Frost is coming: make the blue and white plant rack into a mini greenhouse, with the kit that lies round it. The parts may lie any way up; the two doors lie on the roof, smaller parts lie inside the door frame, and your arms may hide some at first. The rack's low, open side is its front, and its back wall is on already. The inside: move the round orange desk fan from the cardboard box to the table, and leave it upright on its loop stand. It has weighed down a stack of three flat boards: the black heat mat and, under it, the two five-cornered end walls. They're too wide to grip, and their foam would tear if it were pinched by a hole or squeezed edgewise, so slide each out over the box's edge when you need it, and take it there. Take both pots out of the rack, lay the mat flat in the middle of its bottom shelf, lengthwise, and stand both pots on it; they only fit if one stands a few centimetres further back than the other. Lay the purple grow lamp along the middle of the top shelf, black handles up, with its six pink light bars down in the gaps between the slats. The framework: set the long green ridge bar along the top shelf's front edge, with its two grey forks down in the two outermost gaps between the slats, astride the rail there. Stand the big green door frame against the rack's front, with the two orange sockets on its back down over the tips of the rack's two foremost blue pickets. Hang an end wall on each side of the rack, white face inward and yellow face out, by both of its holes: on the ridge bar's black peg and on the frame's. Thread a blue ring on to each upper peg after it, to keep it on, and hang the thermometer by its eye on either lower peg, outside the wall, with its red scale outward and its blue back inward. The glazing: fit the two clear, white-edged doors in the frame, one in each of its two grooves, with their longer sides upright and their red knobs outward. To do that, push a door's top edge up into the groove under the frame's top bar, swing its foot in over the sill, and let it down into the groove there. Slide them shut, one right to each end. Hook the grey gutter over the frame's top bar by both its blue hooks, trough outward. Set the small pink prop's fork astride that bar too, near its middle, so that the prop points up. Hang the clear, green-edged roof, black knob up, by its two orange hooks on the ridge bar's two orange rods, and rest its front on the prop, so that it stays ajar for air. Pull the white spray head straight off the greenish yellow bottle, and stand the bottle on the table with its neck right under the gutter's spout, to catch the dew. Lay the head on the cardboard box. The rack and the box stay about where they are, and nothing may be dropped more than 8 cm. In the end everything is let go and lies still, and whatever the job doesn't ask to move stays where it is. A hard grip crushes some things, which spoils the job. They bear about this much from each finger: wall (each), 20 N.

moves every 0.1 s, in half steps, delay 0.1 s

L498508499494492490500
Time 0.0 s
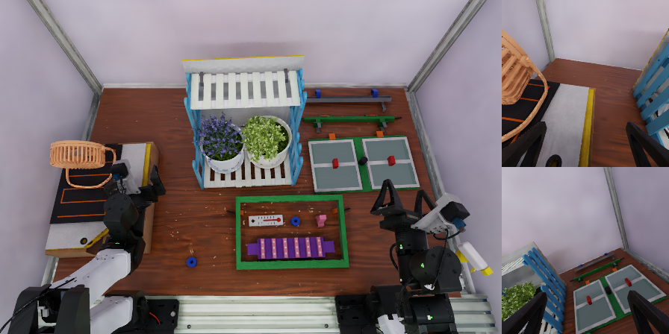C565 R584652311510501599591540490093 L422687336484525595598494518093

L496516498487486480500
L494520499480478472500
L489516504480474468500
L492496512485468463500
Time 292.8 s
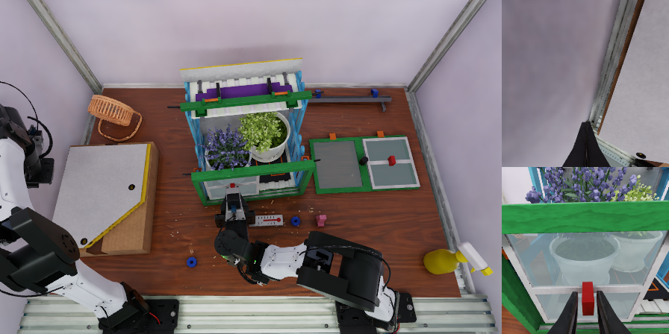C565 R487691324488510599599502512022 L360678319457590492589544515000

R501510498
R501510498
R501508498
R500508500
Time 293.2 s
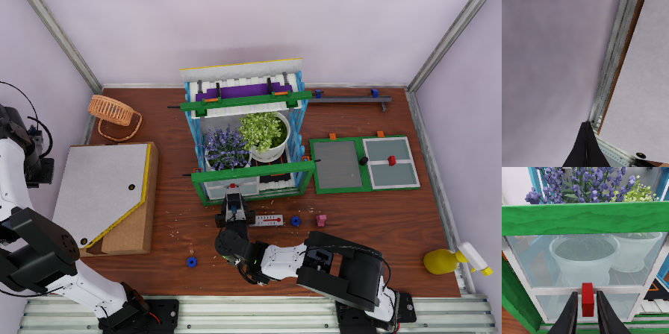C565 R487691324488510599599502512022 L360678319457590492589544515000

R498506499
R498506499
R498504499
hold
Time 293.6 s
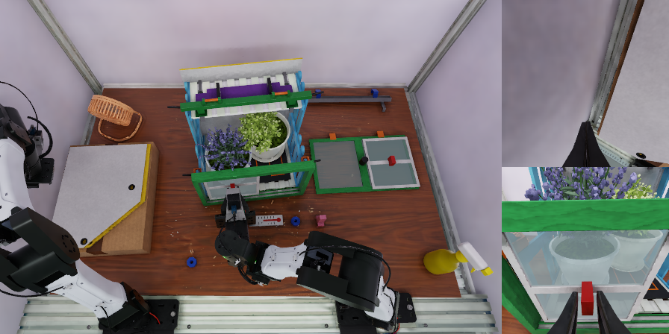C565 R487691324488510599599501512022 L360678319457590492589544515000

R496500503499498502500
R496498504501498503500
R498498508
R500498509504498504500
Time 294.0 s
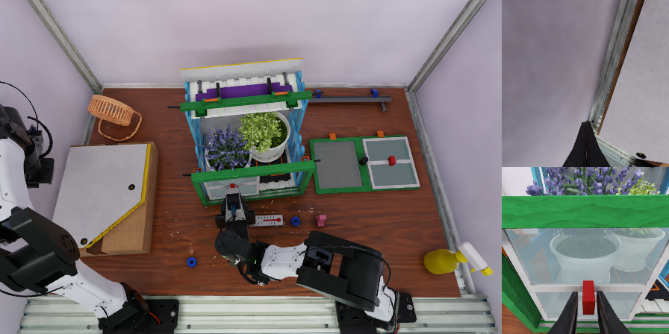C565 R487692324487511599599501513022 L360678319457590492589544515000

R500500509
R500502509
R501500507503502504500
R504496506
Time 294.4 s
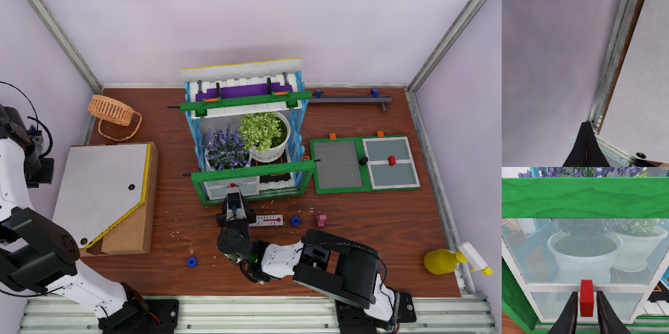C565 R487693325486510599599500514022 L360678319457590492589544515000

R499496497
R494496490
R494496490
R490496493
R485494495
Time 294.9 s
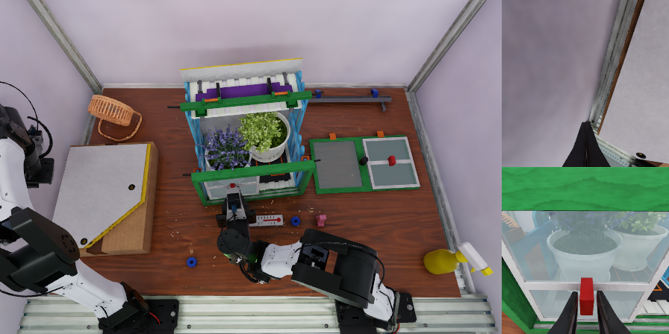C565 R487694325486511599599499514022 L360678319457590492589544515000

R480492495
R477486497502502505500
R477484497502502505500
R476484495502502505500
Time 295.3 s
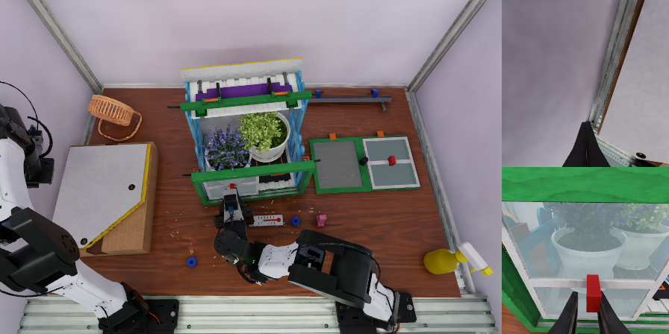C565 R485695324486511598599499514022 L360678319457590492589544515000

R480486495503502508500
R485490495502502505500
R490490497502502505500
R490488497501502507500
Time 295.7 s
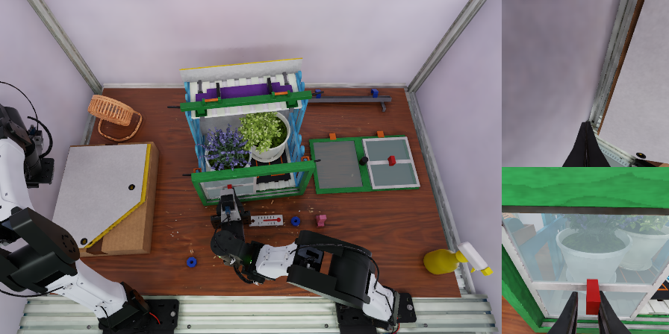C565 R484694324486511598599498514022 L360678319457590492589544515000

R490488497503502508500
R490488497503502508500
R492488498503502508500
R494490499502502505500
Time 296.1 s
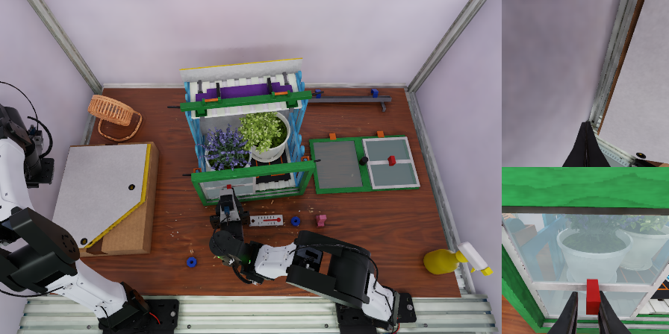C565 R483694324487510599599499513022 L360678319457590492589544515000

R494490499
R496492500
R496496498
hold
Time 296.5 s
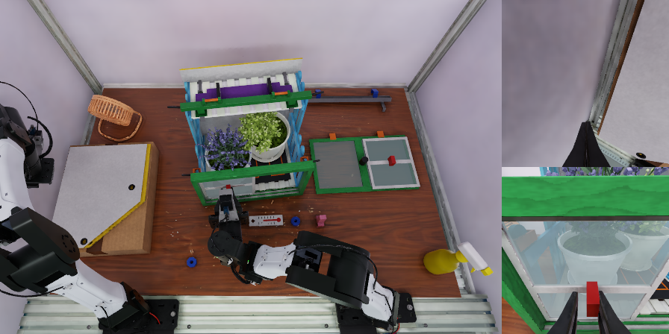C565 R483693324488509599599500512022 L360678319457590492589544515000

hold
R516502481499504502500
R535504461499508502500
R541510435494502495500
R543510421490496488500
R539496434490496488500
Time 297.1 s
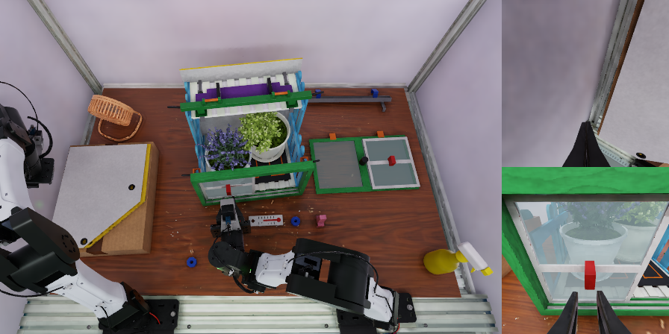C565 R484696316486512598599500514022 L360678319457590492589544515000

R561490459480494486500
R588492479472490480500
R584500488474492480500
R585500491472490480500
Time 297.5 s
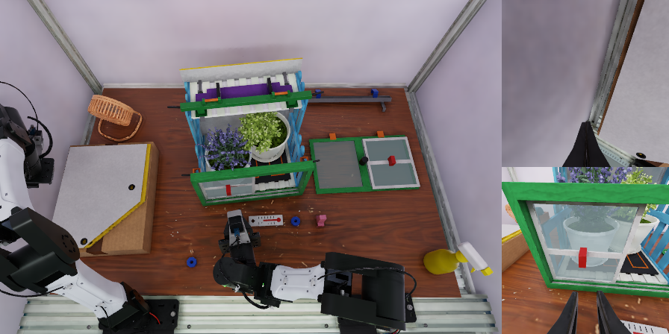C565 R490692308480520596598498521022 L360678319457590492589544515000

R588510485470486474500
R598514482468486471500
R602500483468486475500
R601500481468486475500
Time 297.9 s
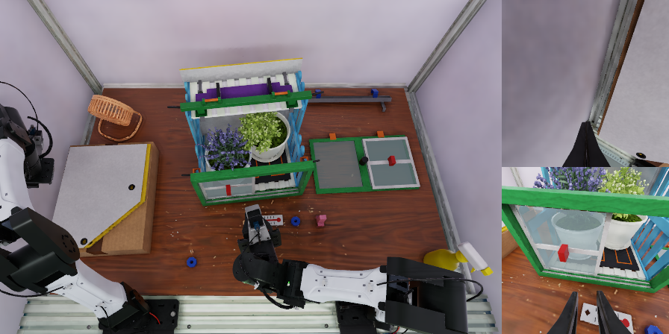C565 R501688306475532591596497527022 L360678319457590492589544515000

R609508478465486472500
R588520481471490472500
R589524482469492473500
R597526483466492474500
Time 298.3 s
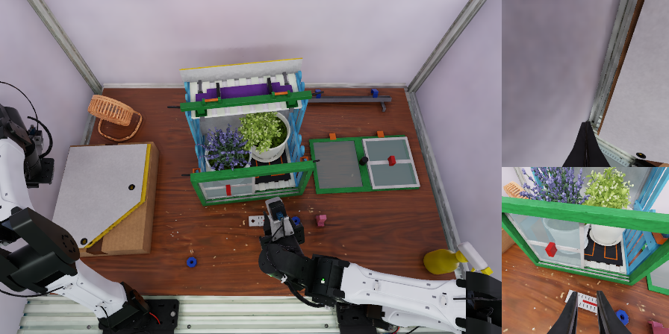C565 R511682305471542586594498533022 L360678319457590492589544515000

R610514485462494477500
R586512484473496482500
R580514486469496480500
R582512492467496481500
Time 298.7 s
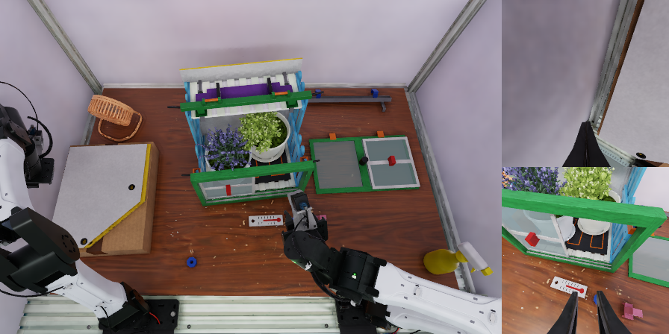C565 R525681304473555579594498534022 L360678319457590492589544515000

R589496500467498486500
R591486500467500490500
R589492500463498489500
R584502497463498489500
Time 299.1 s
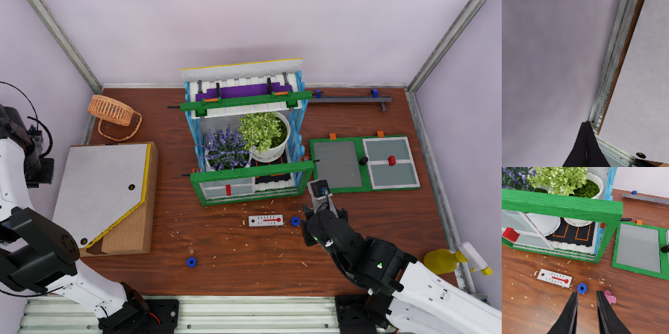C565 R537678308477566572596501529022 L360678319457590492589544515000

R584504497463500489500
R580504495465500489500
R583498499467502490500
R581502504466504488516
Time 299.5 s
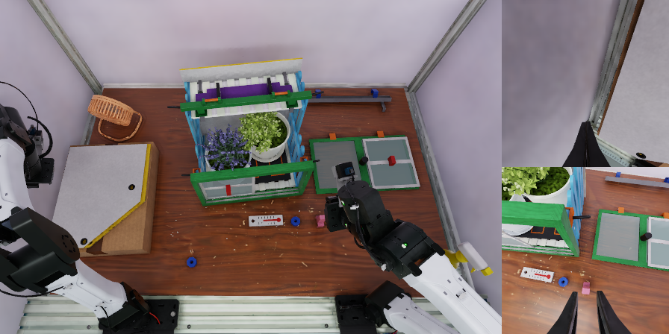C565 R551675312485576563598502521022 L360678319457590492589544515000

R579506508464504487516
R571508510466504488509
R568516516465504485500
R563520522461504483500
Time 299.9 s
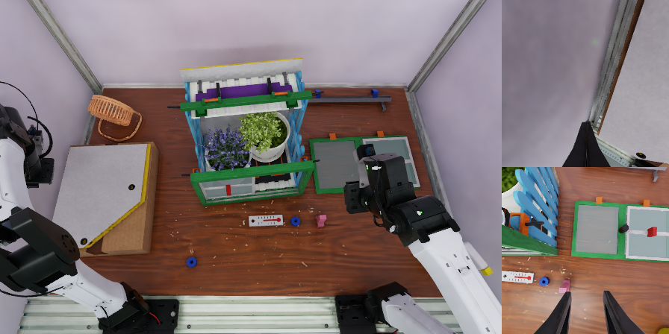C565 R564675318495585552599499512037 L360678319457590492589544515000

R553522519465502485500
R554526522463500489500
R559528520462496490500
R556526521463496493500
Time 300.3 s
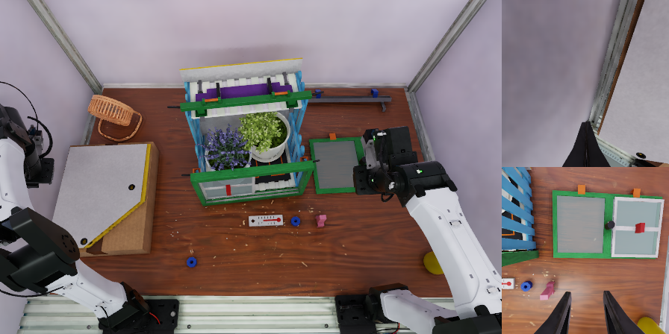C565 R573678327503592538599494508037 L360678319457590492589544515000

R556532521462494495500
R556534517462492497500
R562536519461492498500
R563538518459492502500
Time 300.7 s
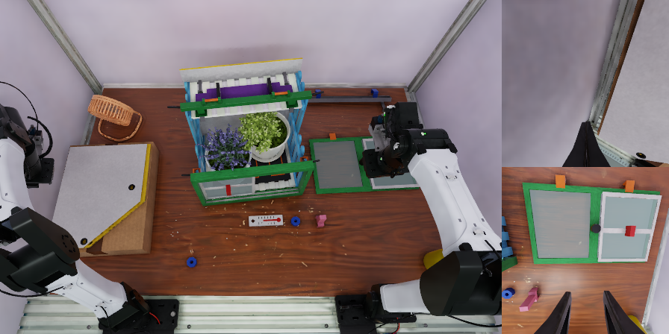C565 R583683336507597524599491508037 L360678319457590492589544515000

R563540513460492505500
R560540510459494506500
R558540509465496507500
R557538510469498509500
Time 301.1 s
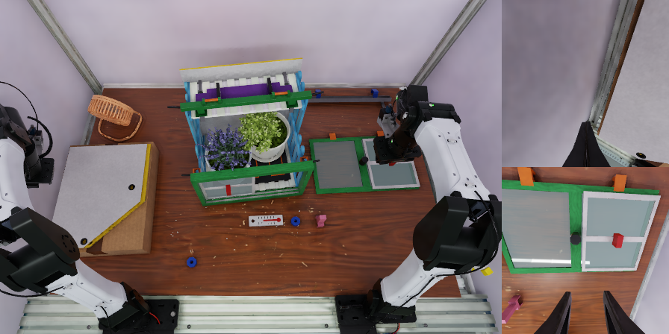C565 R594689345507599510599492509037 L360678319457590492589544515000

R553534506472498511500
R539524497477498511500
R530520493479498510500
R523516489484500510500
